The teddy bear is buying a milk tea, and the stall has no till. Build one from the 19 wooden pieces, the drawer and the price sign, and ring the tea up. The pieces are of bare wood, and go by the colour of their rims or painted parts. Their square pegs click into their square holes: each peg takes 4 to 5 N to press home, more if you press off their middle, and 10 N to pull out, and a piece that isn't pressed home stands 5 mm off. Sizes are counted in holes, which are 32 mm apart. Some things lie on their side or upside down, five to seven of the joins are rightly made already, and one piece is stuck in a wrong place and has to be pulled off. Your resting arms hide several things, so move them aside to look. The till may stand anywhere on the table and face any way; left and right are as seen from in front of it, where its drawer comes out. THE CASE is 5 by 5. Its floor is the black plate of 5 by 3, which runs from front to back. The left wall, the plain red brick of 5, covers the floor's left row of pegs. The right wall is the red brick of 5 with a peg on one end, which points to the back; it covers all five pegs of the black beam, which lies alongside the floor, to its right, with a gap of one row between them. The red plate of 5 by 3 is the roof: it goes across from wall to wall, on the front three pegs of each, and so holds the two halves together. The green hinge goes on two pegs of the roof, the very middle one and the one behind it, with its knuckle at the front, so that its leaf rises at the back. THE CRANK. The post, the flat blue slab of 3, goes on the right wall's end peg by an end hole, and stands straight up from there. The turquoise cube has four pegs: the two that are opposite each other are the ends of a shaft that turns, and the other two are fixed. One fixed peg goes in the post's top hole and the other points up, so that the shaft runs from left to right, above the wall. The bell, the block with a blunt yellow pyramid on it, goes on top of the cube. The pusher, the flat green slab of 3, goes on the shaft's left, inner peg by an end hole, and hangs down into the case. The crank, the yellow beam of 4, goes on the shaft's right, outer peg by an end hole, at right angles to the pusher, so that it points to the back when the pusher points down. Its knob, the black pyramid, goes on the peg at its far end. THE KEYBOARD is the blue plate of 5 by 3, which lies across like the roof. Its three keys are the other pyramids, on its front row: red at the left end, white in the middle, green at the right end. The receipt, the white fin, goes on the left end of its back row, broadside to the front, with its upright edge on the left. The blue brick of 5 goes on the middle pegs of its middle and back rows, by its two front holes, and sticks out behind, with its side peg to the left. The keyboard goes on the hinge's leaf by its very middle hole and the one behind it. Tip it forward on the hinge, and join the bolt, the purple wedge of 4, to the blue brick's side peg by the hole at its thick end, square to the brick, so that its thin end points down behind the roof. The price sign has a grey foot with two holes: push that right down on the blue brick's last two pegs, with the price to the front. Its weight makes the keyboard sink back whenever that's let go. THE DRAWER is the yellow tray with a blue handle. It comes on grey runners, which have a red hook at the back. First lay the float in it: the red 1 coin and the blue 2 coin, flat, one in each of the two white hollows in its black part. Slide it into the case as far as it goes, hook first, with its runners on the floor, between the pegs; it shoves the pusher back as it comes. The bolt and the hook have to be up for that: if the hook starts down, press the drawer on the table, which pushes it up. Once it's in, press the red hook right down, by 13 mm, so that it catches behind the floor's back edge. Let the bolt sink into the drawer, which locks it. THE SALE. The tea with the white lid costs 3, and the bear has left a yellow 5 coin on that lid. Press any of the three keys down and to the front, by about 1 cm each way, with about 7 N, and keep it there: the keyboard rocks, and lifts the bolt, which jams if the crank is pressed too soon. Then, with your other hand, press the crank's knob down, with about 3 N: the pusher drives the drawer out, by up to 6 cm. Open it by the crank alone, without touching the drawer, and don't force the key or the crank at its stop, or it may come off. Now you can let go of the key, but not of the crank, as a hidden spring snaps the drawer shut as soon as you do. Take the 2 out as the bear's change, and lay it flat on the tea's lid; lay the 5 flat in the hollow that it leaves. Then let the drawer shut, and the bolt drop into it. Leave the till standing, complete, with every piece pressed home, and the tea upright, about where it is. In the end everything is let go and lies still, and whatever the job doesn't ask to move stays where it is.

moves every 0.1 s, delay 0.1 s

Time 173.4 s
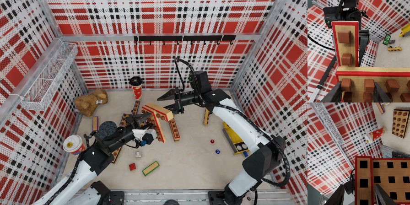C550 R507628358404529495529587460047 L501630342579503562529587459045

R505500495
R504500496
R504501497
R504501497
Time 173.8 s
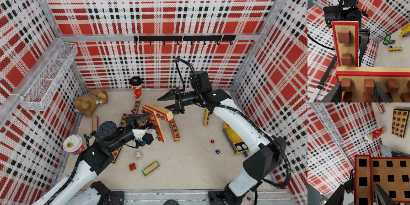C550 R508628357405529495529587461047 L501630342579502562529587460045

R504501497
R504501497
R504501497
R504501497
R503501498
R503502499
R501503501
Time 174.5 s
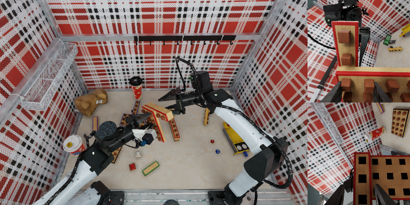C550 R509627356405530495529588461047 L501630342579502562529587460045

R501505502
R500505502
R500504502
R500504502
R505506505499502497460 L496511510493496502490
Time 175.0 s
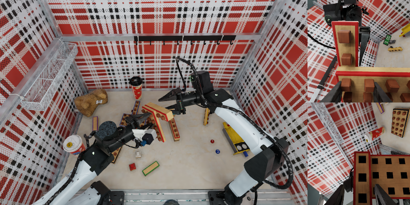C550 R509627356405530495529588461047 L501630342579502562529587460045

R509508508498503496460 L491521520486492504490
R512520516495507492472 L487530527480490505490
R511533523493509488494 L484534530477488505490
R507534521493508488500 L487526521481490503490
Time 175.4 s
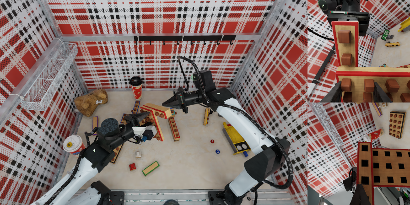C550 R513629358406534499531586459000 L498636348573513567529583452045

R507543523491509485500 L487523516482491503490
R509550525490510483500 L486523516482490502490
R509546522490509484500 L486519515484491502490
R512549522490509483500 L484523516482490502490
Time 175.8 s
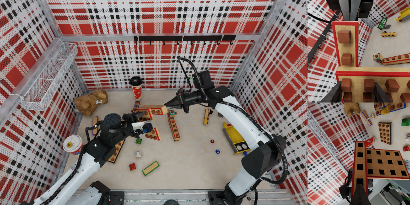C550 R515637364411545504537579451000 L494643353566525571532576443045

R515552521489509482500 L482526515480489503490
R513546518491508484500 L485521512483490502490
R516550517490508482500 L483524511482489502490
R518552515489508480500 L481526511480488502490
